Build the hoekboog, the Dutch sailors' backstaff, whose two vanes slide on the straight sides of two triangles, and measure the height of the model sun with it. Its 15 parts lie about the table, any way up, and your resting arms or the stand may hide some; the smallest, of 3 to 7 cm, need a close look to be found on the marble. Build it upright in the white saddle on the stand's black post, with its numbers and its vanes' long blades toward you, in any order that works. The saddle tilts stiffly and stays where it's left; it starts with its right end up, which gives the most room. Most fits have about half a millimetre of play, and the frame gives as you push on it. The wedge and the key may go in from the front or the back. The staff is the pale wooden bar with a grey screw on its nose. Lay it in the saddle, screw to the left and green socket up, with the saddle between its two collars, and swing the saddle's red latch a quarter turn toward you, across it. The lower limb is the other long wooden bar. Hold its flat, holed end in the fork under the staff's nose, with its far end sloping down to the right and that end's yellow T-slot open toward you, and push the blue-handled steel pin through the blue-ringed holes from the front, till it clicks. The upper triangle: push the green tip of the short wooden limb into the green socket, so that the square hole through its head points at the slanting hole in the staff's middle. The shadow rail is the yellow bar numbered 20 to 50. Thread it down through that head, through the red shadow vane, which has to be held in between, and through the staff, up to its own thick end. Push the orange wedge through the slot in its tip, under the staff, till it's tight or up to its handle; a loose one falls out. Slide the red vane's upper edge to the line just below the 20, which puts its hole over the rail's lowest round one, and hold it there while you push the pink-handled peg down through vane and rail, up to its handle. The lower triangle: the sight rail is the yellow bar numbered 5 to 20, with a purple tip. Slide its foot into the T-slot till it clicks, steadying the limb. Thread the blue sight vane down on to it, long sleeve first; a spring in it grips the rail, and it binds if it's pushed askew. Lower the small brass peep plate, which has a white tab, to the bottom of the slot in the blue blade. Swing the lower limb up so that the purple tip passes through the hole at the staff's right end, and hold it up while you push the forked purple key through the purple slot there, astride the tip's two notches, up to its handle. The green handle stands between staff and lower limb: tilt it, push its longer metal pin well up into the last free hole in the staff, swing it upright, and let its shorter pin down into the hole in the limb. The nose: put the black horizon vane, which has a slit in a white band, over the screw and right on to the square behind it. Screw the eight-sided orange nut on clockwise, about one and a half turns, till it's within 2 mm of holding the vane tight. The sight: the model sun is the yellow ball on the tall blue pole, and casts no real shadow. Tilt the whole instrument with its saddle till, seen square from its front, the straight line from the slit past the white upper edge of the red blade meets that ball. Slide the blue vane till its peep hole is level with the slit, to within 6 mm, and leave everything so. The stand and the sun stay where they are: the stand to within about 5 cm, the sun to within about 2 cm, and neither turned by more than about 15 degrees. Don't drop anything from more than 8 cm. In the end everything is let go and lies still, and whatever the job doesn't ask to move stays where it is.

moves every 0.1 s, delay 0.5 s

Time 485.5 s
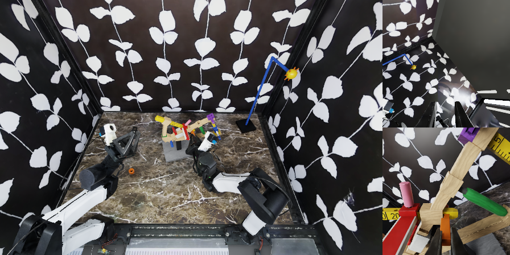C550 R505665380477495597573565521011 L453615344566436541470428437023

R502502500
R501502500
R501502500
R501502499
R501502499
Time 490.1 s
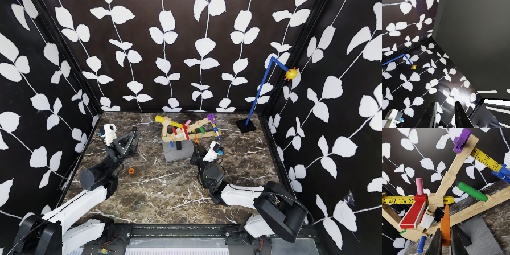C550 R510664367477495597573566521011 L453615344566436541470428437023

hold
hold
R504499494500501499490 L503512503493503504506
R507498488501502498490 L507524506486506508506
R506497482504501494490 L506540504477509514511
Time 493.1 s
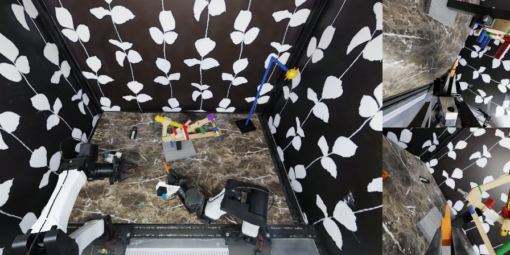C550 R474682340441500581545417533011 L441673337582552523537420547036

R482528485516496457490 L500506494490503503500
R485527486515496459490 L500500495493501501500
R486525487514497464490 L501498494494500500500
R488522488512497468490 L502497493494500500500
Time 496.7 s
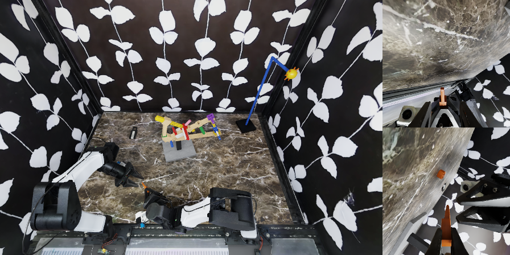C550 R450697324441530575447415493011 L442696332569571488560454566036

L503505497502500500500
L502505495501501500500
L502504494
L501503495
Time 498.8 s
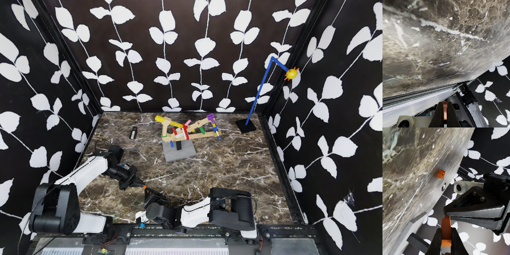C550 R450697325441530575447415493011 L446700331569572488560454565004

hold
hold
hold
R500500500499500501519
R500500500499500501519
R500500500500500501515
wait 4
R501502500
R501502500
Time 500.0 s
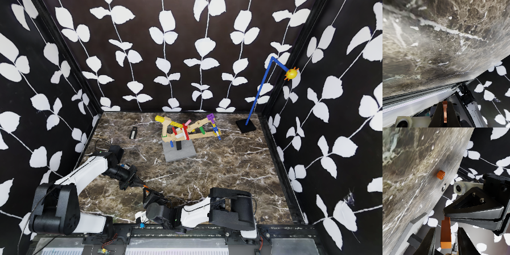C550 R450697324440530574448415493028 L446700331569571488559453566004

R502502501
R502501501
hold
hold
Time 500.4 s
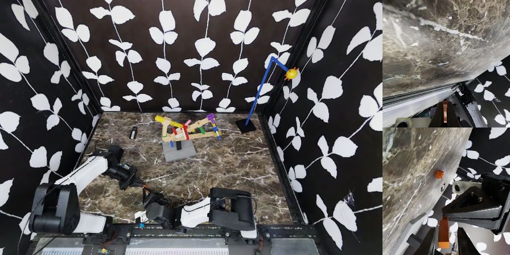C550 R450697324440530574449414493028 L446700331569571488559453566004

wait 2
R502499497499501501500
R504497494
R509494488
R512491483
R512487482
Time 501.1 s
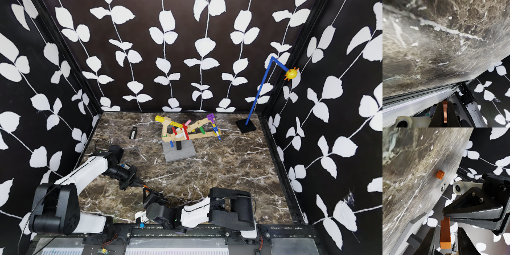C550 R450697324440530574448415493028 L446700331569571488559453566004

R511484486499501503500
R510486491499502503500
R510489493499502502500
R509490492
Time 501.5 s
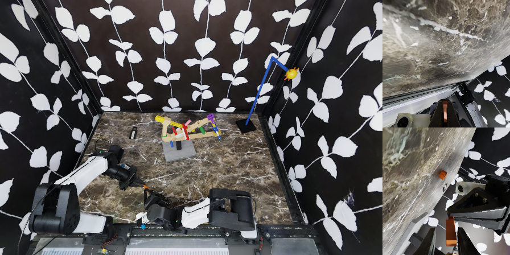C550 R451698323441531574447415493028 L446700331569571488559453566004

R508489491
R508488491
R508489492
R506490495
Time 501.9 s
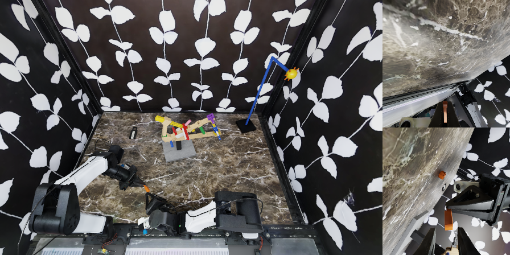C550 R454696318440530574448415493028 L446700331569571488559453566004

R505492497
R504492499
R503492499
R503491499
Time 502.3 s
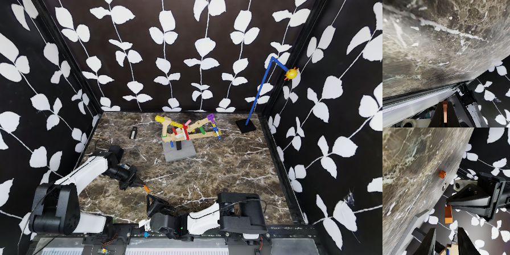C550 R456695316440531574448415493028 L446700331569572488560454566004

R503491498
R502492498
R501496499
hold
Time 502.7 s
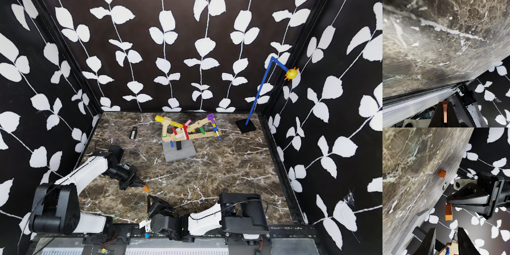C550 R456695315440531574448415493028 L446700331569572488560454566004

hold
hold
hold
hold
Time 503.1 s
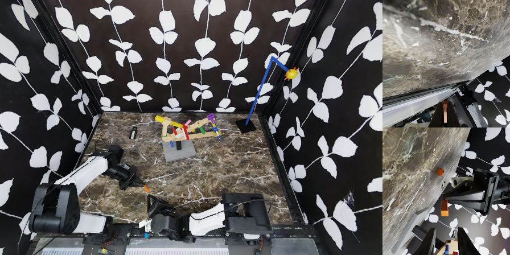C550 R457693315440530574449414494028 L446700331569572488560454566004

R497499500494498506507 L504496506498495501497
R495497501488497512507 L509491512496491502497
R498492506479496521511 L519480524495486503497
R500485512473495528508 L528470534495482503497
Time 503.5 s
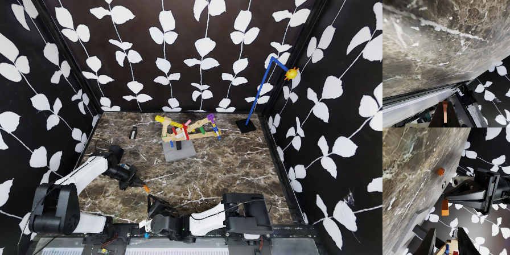C550 R457693315441530575449414494028 L446700331569572488560454566004

R505477517468494533505 L534462540497481503497
R506471516466493537500 L536460542497480503497
R509468512466492538500 L533463539497482502497
R510467508467490537500 L531469536497484502497
R513467504468489536500 L523482527498489501497
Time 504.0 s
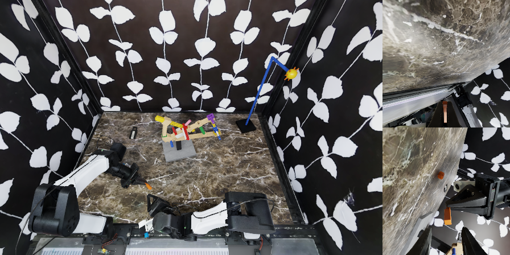C550 R458693316437532570458409504040 L449696334568573490557457570004

R515466502470488535500 L518489520499494500497
R517465499471488535500 L510496514499496500497
R518465499472488535500 L506500511499497500497
R516469504473490534500 L504502508
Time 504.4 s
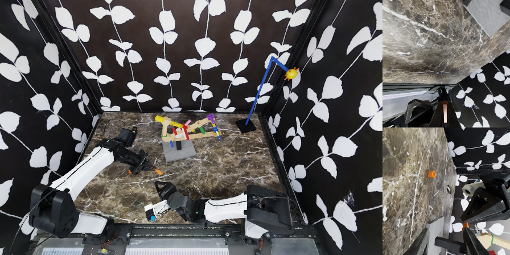C550 R464685325427530562489406532043 L461682345567574500548457576004

R514474510474493533500 L504503506
R509484517476496529500 L504503506
R507492521478498525500 L504503506
R504502518484498516500 L504502506
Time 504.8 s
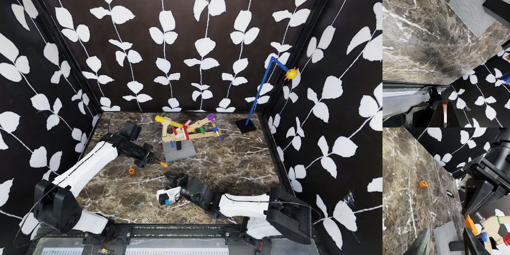C550 R473676330417520552517420558043 L465677349567574503544457579004

R503506514489499509500 L503500505
R500501505495498506500 L502498504
R498498500498497504500 L501498502
R497497498500497503500
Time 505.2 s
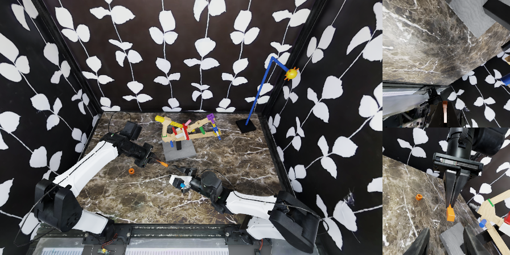C550 R480671337414508550538445575043 L465678349566575503544458580004

R498498499500497502500
R498498499501497502500
R498498499501497502500
R498499499
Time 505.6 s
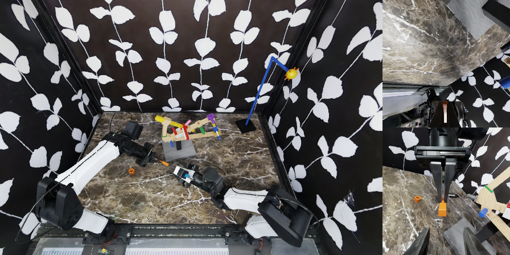C550 R482673342415507551544458579043 L466678351567575503543458580004

hold
hold
hold
hold
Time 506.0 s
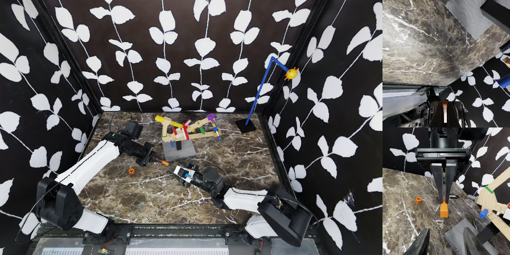C550 R482673342414506550544460580043 L466678351567574504543458580004

hold
R501502500
hold
hold
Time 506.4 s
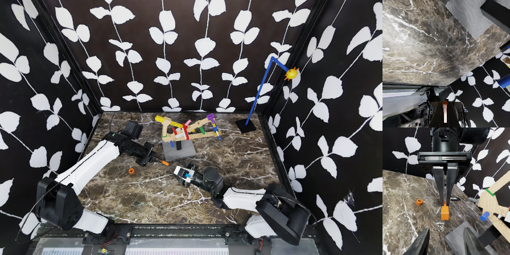C550 R481672342413505549543459581043 L466678351567574504543458580004

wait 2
R499501502
R497501504500501501500
R492502506
R488501509500502501500
R484496510
R482489512502502502500
R485486508503501503500
R487487507503501503500
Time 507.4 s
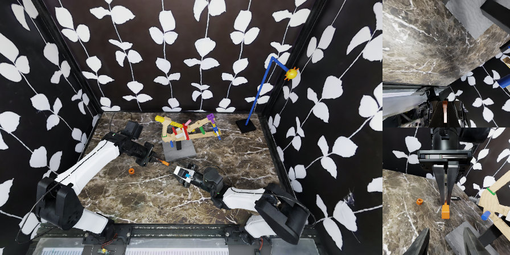C550 R481674342413506549543460581043 L466678351567574504543458580004

R488491506502501502500
R488492506
R487490505502501502500
R487490505502501502500
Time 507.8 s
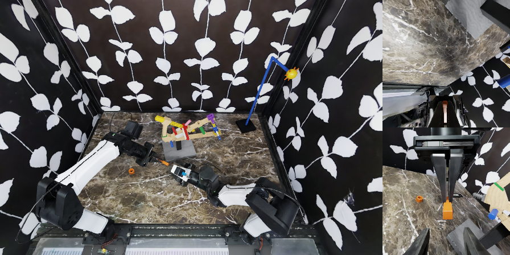C550 R478677345413508549543461581043 L466678351567574504543458580004

R487491505
R489492506
R490493505
R492491503
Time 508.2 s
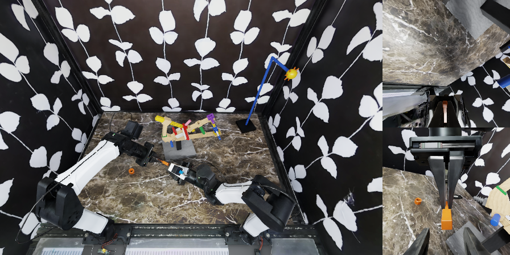C550 R475677346414508550543461581043 L466678351567574504543458580004

R493491502
R494490502502500502500
R494490502
R494490502
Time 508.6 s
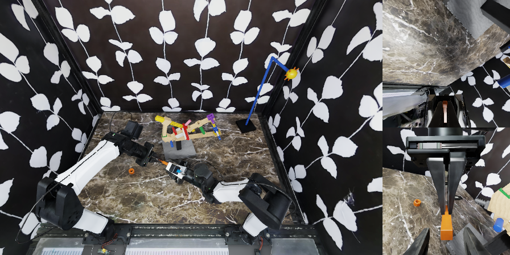C550 R473677348414508550543460581043 L466678351567574504543458580004

R494491501
R495494501
R497497500
R500499501
hold
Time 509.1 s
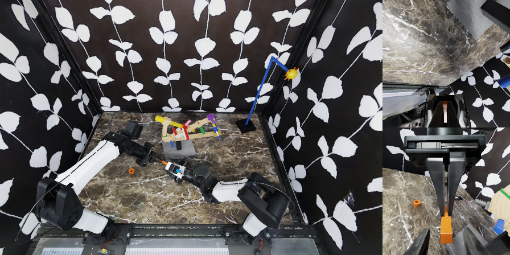C550 R472676348414508550543460581043 L466678351567574504543458580004

hold
R500499500500500501460
R500499500500500501460
R500499500500500501480
